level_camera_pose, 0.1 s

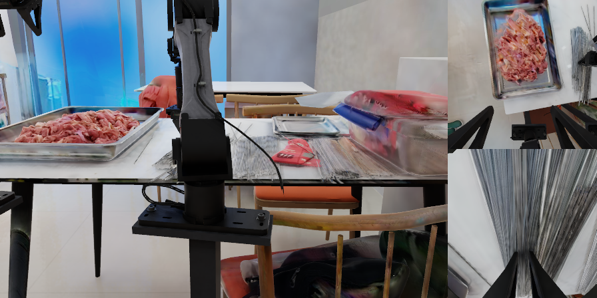R -91 234 968, 2 100 4, 96 -1 -26, 19. L -471 -43 898, 11 88 46, 98 -1 -20, 92. Camera 262, 0 26 97, 100 0 0
R477559492502600504596499474019 L382489474511588546598499480092

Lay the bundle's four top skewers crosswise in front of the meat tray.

R481549486497600504596504472023
